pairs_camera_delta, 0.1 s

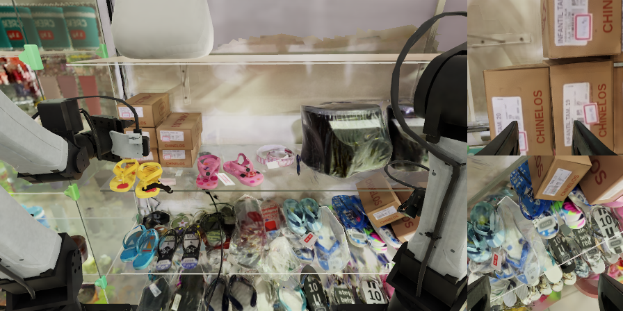R 424 144 579, -3 29 96, 83 54 -14, 77. L -261 -65 640, 32 -33 89, -5 93 37, 39. Camera 336, -1 -91 -41

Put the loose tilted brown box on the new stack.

R: position x=+2 y=+25 z=+23 rotation rx=+6.4 ry=-1.8 rz=+7.5 grip=-1 | L: position x=-43 y=-6 z=-9 rotation rx=+0.9 ry=-9.7 rz=-6.4 grip=-15
